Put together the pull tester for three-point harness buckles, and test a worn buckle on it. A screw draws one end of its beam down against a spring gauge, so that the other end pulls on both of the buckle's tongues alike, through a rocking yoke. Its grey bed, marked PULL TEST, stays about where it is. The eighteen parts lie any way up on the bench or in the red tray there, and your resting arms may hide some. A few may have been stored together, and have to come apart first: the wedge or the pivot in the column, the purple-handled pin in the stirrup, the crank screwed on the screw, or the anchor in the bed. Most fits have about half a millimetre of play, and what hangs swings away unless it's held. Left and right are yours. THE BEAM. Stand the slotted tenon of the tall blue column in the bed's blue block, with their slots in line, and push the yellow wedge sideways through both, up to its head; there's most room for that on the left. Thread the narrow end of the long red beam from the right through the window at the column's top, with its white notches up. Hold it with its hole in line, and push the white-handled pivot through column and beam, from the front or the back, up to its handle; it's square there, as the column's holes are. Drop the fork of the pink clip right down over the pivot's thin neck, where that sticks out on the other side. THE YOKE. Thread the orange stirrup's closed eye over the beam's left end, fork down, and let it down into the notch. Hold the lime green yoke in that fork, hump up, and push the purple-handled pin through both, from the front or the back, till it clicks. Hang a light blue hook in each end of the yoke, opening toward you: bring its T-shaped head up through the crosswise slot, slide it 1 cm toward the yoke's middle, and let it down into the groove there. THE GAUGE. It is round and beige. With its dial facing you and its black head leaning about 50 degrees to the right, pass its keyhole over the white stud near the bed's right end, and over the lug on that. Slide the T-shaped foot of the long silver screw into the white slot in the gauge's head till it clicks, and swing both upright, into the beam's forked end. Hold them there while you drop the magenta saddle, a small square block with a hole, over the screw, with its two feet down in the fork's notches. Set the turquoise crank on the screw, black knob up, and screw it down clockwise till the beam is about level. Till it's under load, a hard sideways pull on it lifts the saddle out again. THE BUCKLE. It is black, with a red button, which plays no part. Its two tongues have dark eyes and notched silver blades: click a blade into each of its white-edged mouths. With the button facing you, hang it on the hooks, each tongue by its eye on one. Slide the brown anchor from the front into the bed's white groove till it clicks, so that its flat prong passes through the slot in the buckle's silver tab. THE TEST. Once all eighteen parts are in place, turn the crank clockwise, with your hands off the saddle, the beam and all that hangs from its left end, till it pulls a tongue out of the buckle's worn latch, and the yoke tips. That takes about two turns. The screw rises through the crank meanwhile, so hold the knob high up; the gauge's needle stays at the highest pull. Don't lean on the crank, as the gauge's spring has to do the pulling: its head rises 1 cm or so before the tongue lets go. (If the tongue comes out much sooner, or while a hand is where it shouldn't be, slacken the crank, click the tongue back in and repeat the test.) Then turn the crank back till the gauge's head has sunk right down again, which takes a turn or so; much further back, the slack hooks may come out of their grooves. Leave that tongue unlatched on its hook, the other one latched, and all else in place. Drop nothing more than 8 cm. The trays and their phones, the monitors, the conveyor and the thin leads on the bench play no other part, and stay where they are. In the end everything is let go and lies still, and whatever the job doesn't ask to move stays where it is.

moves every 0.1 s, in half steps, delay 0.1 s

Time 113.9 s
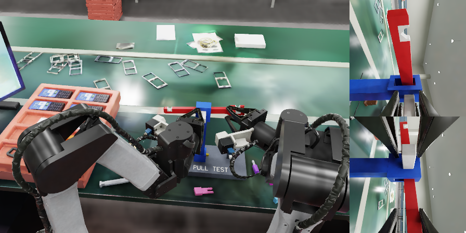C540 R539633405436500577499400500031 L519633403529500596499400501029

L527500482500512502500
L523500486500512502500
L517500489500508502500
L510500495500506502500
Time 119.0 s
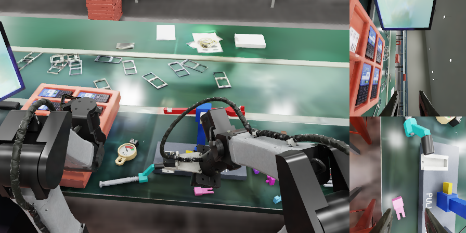C540 R516667377470590533506467594046 L426632417442500581501400501029

R524518478469514452500 L496504500
R526514478471510448500
R525512480473508448500
R527510480476504446500
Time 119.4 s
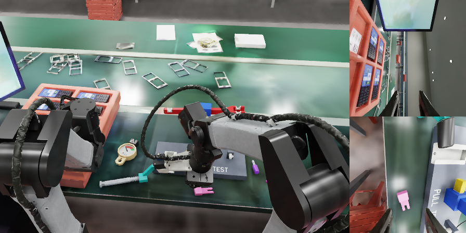C540 R516669376493597523502477597046 L426633417441501581500400500029

R527506482476502444500
R527506484478498444500
R525504484478496444500
R525506484478492444500
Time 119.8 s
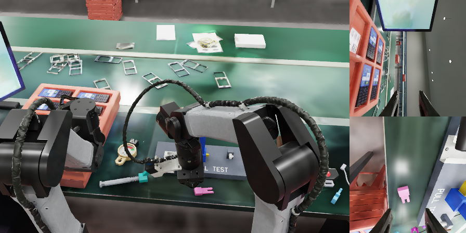C540 R516670377517597516495484599046 L426632417441500581499400500029

R523504486478490444500
R519506485479492456500
R517506485482494469500
R517506483485496479500
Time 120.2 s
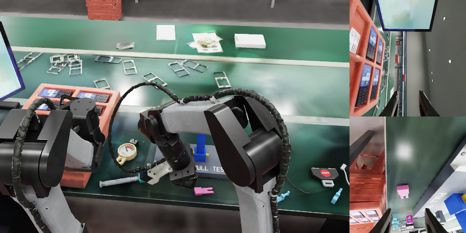C540 R515672378535593512487492599046 L426632417441500581499400500029

R511508485487498483500
R505510488487496485500
R503512490487496485500
R507508488487498487500
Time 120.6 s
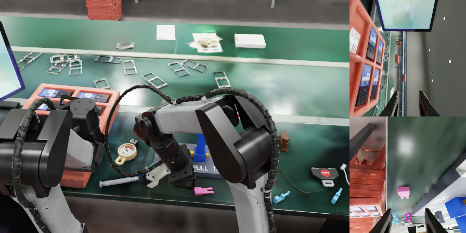C540 R514673378539592510485495599046 L426632417441500581499400500029

R511502485489500489500
R515498483489500491500
R515498483491500491500
R513498485491500491500
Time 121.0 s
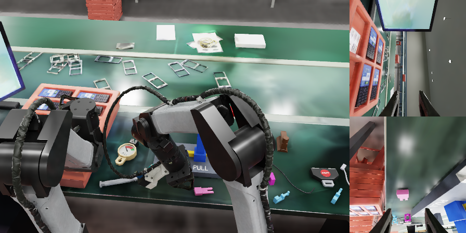C540 R514674378540591510485496599046 L426632417441500581499400500029

R513498485491500491500
R511498487490500493500
R509500489492500495500
R507500492
